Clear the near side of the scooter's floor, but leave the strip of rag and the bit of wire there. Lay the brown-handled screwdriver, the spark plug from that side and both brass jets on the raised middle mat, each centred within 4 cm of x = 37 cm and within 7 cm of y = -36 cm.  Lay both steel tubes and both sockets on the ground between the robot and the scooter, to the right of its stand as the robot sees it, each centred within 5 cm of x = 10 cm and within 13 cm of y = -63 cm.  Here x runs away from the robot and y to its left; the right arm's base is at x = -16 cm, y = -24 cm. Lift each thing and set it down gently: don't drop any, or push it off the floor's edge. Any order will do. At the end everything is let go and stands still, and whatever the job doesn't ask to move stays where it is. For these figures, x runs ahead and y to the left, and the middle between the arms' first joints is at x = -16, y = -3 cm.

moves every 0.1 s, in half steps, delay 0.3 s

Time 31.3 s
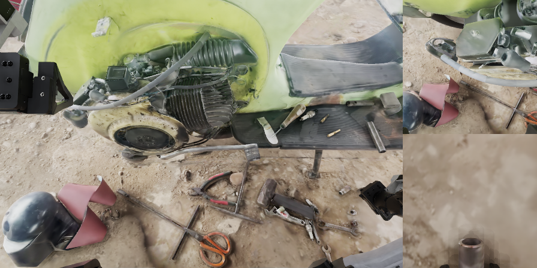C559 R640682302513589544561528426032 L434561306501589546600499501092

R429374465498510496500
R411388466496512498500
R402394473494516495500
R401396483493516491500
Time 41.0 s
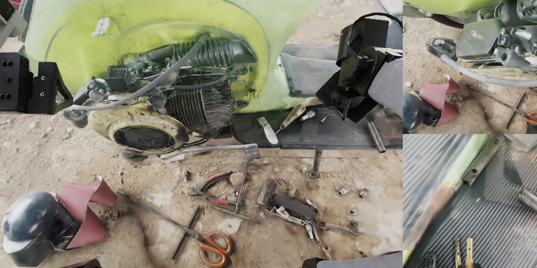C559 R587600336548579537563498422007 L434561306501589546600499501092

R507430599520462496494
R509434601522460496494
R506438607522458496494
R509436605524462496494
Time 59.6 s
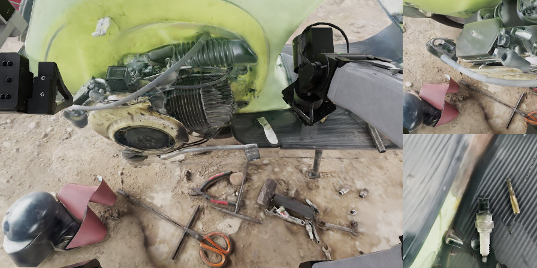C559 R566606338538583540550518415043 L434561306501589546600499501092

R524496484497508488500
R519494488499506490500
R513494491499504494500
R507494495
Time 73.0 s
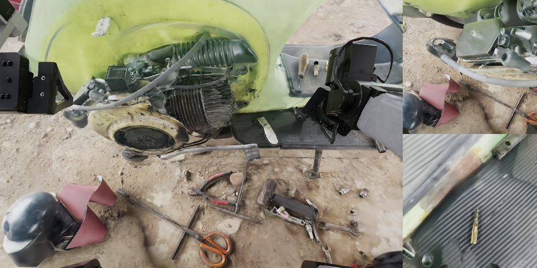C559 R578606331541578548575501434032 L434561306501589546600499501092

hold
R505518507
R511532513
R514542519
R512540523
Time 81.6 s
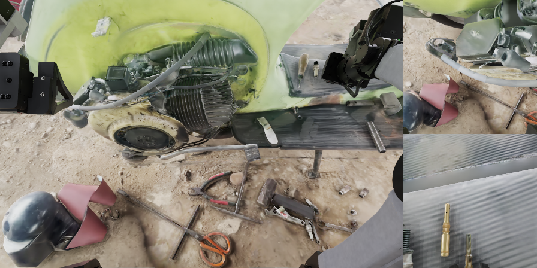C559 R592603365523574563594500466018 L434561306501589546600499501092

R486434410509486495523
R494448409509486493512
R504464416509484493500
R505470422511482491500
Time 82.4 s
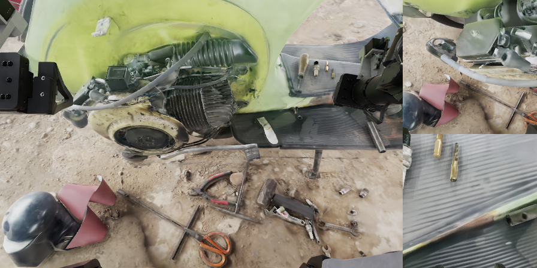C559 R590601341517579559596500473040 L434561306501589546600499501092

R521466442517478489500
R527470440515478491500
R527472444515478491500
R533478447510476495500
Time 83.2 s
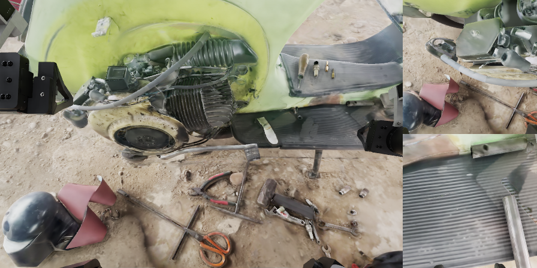C559 R600605316511577562599499484040 L434561306501589546600499501092

R550488502502478502500
R548478506504482498500
R529472509506484499500
R515476517508488499500
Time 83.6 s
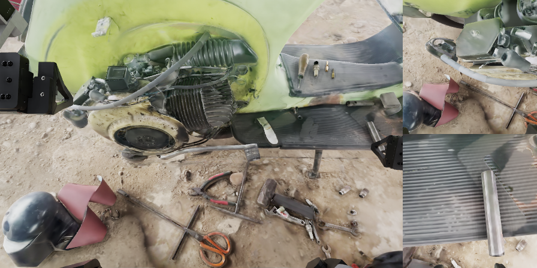C559 R607608310504579561599502490040 L434561306501589546600499501092

R506480523508490499500
R504482526508492497500
R505482531508494497500
R509480533509496495500
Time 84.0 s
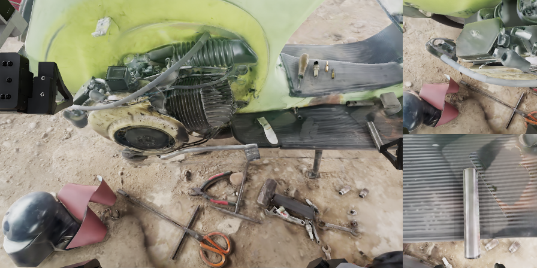C559 R612610310501580560600503495040 L434561306501589546600499501092

R511480535509496495500
R513480535509496493500
R515476531511498493500
R515472529511500493500
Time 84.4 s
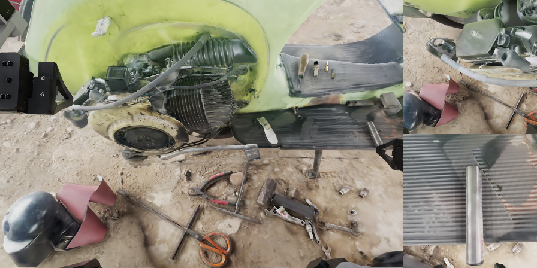C559 R611612311499580560600504496040 L434561306501589546600499501092

R514470525509500493500
R512470521509500495500
R512472519508500497500
R512472519508500497500
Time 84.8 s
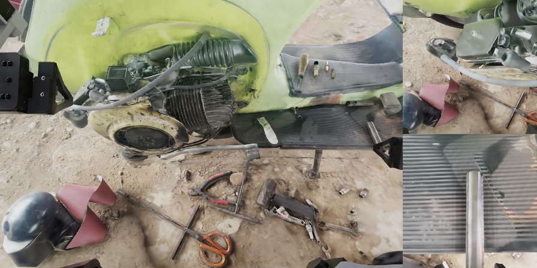C559 R612613312499580560600504497040 L434561306501589546600499501092

R512472519509500495500
R511472517509500495500
R507476515506500497500
R503484510
R499490506
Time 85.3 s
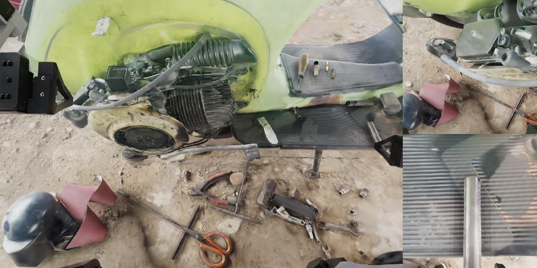C559 R612612313500579561600503497040 L434561306501589546600499501092

R498496502
hold
hold
R497510512
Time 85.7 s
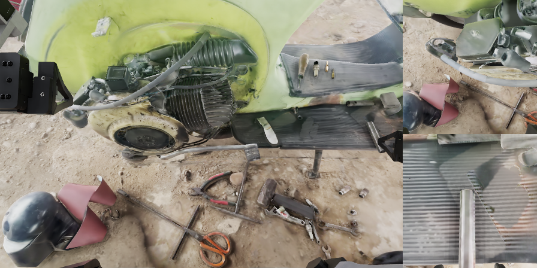C559 R613610315501578563600502497040 L434561306501589546600499501092

R494518522500502500500
R496522524
R500530520
R505536512496506502500
R505538509494506501500
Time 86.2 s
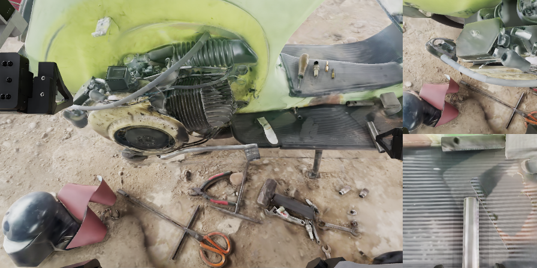C559 R612609318500577564600501498040 L434561306501589546600499501092

R505536507494506499500
R506534503494506499500
R506536503492506499500
R506538501492506499500
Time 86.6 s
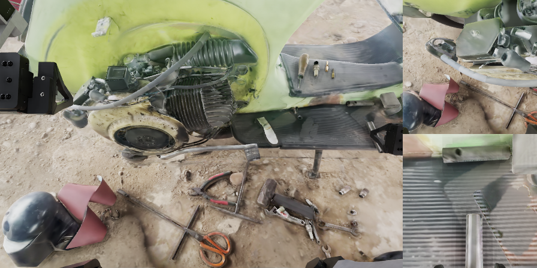C559 R612611322500576565600502498040 L434561306501589546600499501092

R504538498490504499500
R507534493490504499500
R507530489490506497500
R509528489490506497500
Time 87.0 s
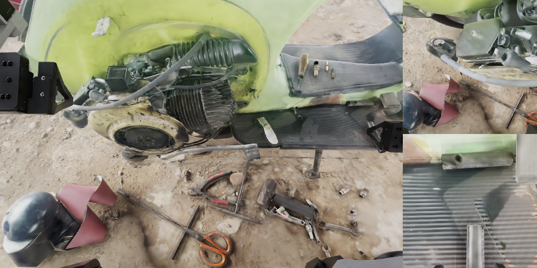C559 R612613324499575566600503498040 L434561306501589546600499501092

R509526489490506497500
R507526487490504497500
R505524488492504499500
R501520490494502499500
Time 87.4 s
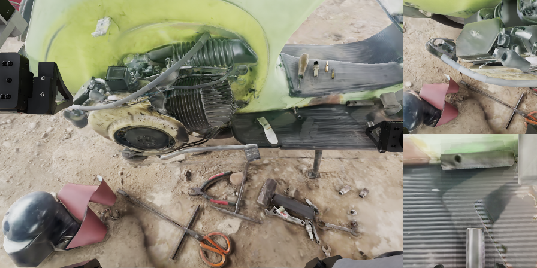C559 R612613325500575566600503498040 L434561306501589546600499501092

R499516492
R497510494
R498504496
hold
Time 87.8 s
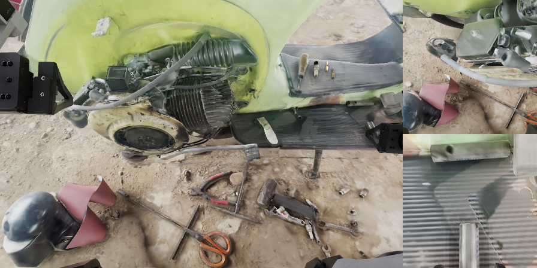C559 R613616324502577564600501496040 L434561306501589546600499501092

R498500498500500500466
R498500500500500500466
R500500500500500500484
R500500500500500500490
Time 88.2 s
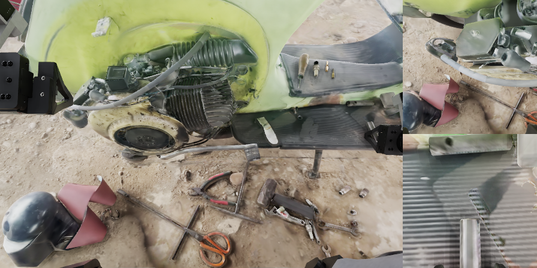C559 R613617323502578563600502496031 L434561306501589546600499501092

R500500500500500500490
R500500500500500500490
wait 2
R499476488
R498452476
R502438450502502500490
R510426429504504502490
R517420427508504499490
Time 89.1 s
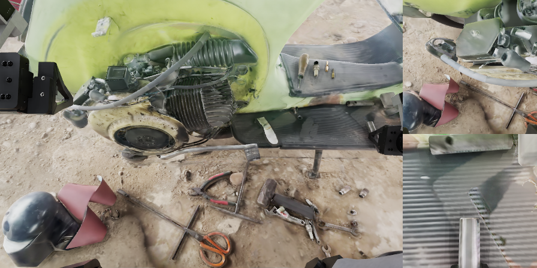C559 R612617323501578563600502496017 L434561306501589546600499501092

R518444429510504501490
R520466436510504505490
R524482434511506507490
R527506444511508507490
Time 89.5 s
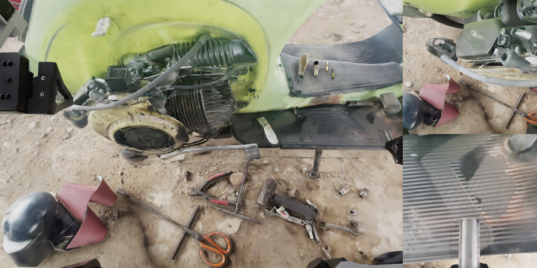C559 R617611312505579561599502489017 L434561306501589546600499501092

R526526458511508509490
R531542473511508509490
R525528490512504505490
R530534497510504503490
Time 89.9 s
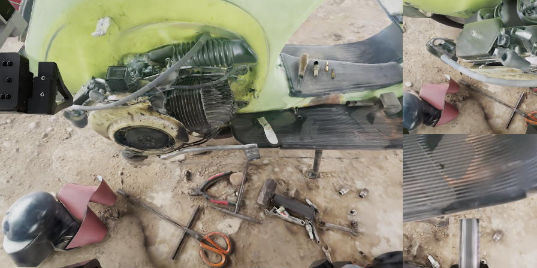C559 R623612300509578561598504481017 L434561306501589546600499501092

R536536503512506501490
R548552502512510501490
R536538503512508503490
R538538505512510503490
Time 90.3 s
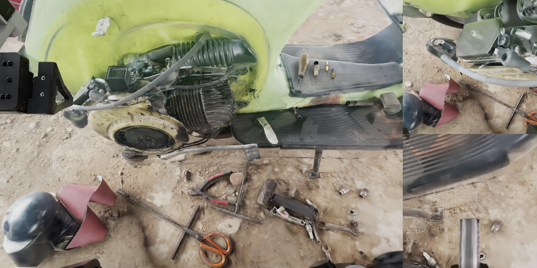C559 R628620296509579561597508475017 L434561306501589546600499501092

R543538510512512501490
R549554508512514503490
R539538508510512503490
R543536508510512501490
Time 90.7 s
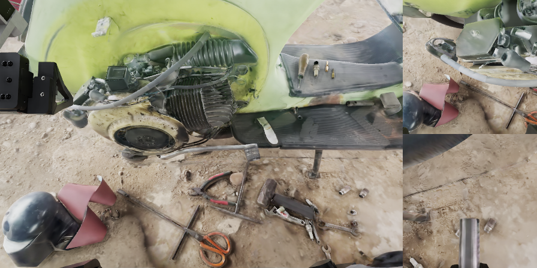C559 R633630295511579560595509471017 L434561306501589546600499501092

R551536513510512499490
R559552511510514499490
R553534511508512499490
R561528516509514495490
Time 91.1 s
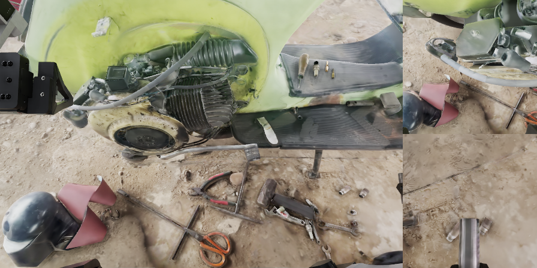C559 R637641295512579560593512466017 L434561306501589546600499501092

R570528520509514493490
R576546521507516495490
R557536515504512496490
R551538519502512496490
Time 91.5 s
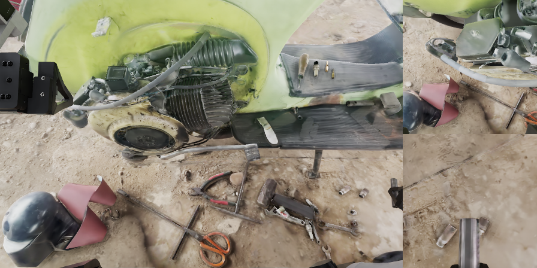C559 R640651296512579560591516461017 L434561306501589546600499501092

R554538527503512494490
R561550534503512494490
R553562539502510496490
R543560540502508496490
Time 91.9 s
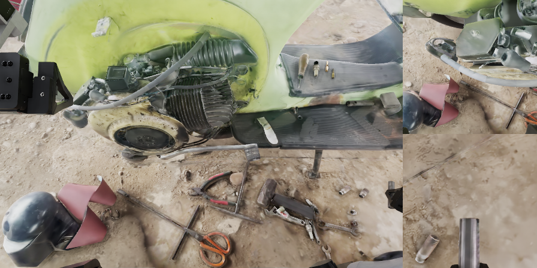C559 R646661297515579559588517456017 L434561306501589546600499501092

R539544536502508496490
R536530529503506494490
R536520523503506494490
R534516519505504492490
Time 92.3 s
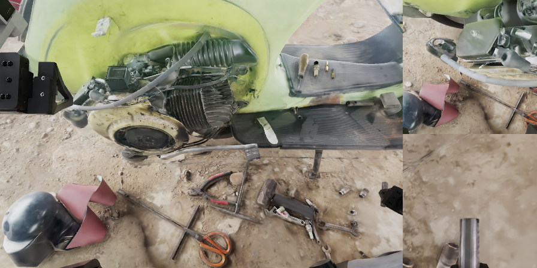C559 R650673301516580557586517452017 L434561306501589546600499501092

R529518517505504494490
R523512516503502494490
R523510516
R523506516505500494490
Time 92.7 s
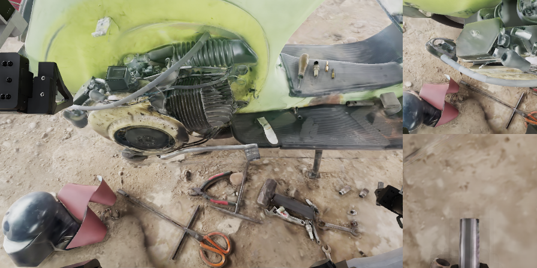C559 R651679302517580557585517450017 L434561306501589546600499501092

R525506516505500494490
R521508514505502494490
R521510514
R521508514
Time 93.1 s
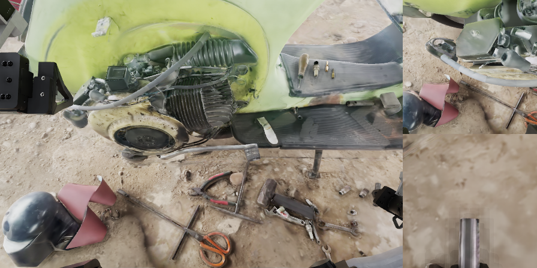C559 R652682303518581557585516450017 L434561306501589546600499501092

R521504514
R521498514
R519496512
R517496512
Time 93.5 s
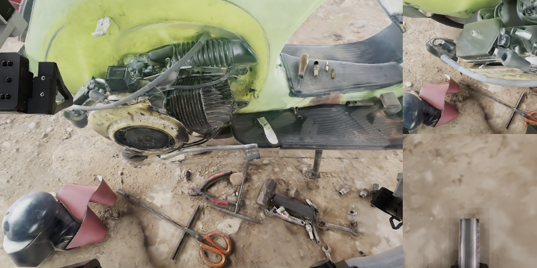C559 R652684303518580557585516450017 L434561306501589546600499501092

R517496512
R517496512
R513496511
R507496509
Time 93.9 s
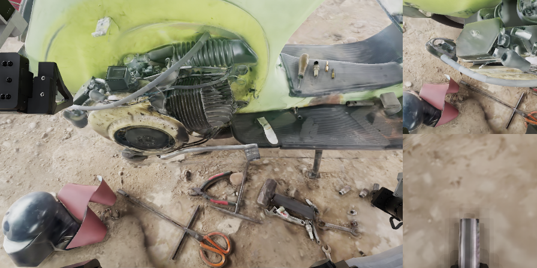C559 R652684303519580557585516450017 L434561306501589546600499501092

R504498504
hold
hold
hold
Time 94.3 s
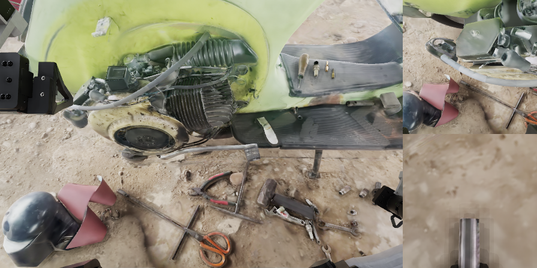C559 R654684304520579558585515450017 L434561306501589546600499501092

hold
R500500500500498500517
R500498500500498500517
R500500500500498500514
R496500498
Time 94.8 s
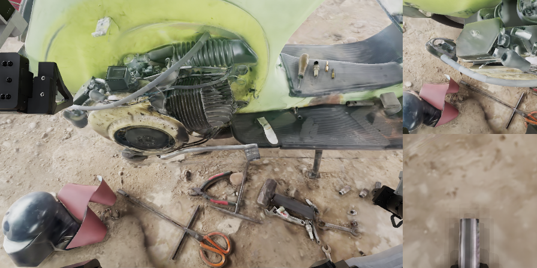C559 R654684304520579558585515450018 L434561306501589546600499501092

R496472498
R496444500
R489400489502502502500
R484356476504504502500
R473330469508510501494
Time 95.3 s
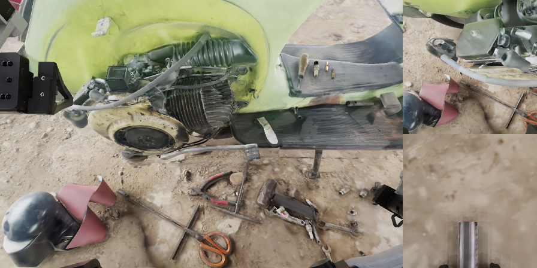C559 R655684305520579558585515450033 L434561306501589546600499501092

R465328465512514501494
R439346468513520507500
R420362479513524511500
R406368494513526513500
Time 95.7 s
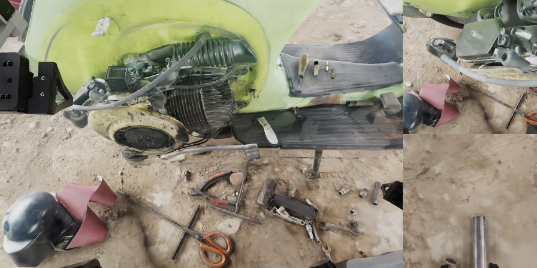C559 R652666302523578559584514448029 L434561306501589546600499501092

R405368504513530511500
R402370513511532511500
R401378511507536511500
R399390507505540512500
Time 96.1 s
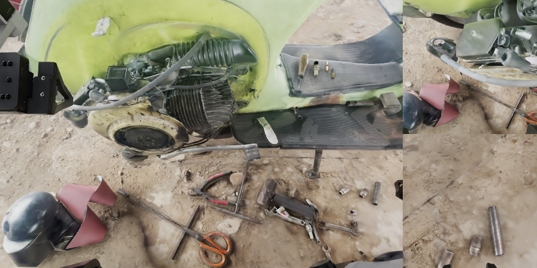C559 R642644299528574561578519441028 L434561306501589546600499501092

R395400503505542514500
R393414508505546516500
R393424510503550516500
R404450515501548516500
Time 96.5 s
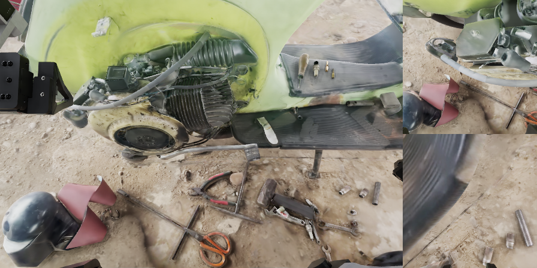C559 R627622306534570563571525434028 L434561306501589546600499501092

R423474511499548514500
R443484509497548510500
R470482499498542504500
R479470514502542500500
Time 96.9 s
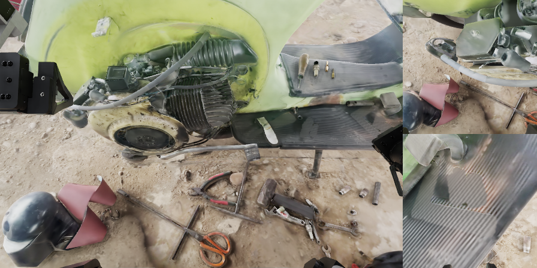C559 R609609314538569562561532428028 L434561306501589546600499501092

R481466528506540497500
R474468544506540497500
R481482530504534498500
R493488532502536498500
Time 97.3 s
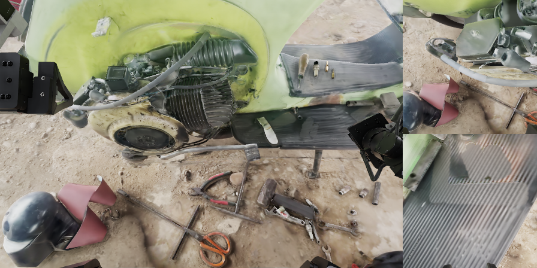C559 R599608319542572556549533420028 L434561306501589546600499501092

R498486540502538498500
R495484558502538498500
R494484540502530496500
R519490532500530498500
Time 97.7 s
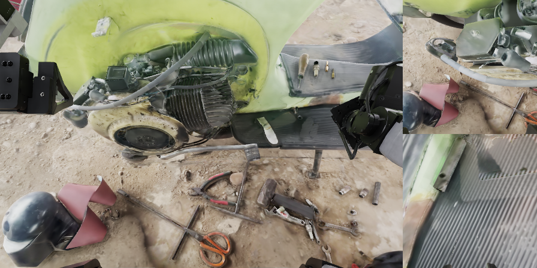C559 R593607329546572553540536416028 L434561306501589546600499501092

R540494526498528498500
R547494532498526498500
R544494524496522498500
R536492505496518498500
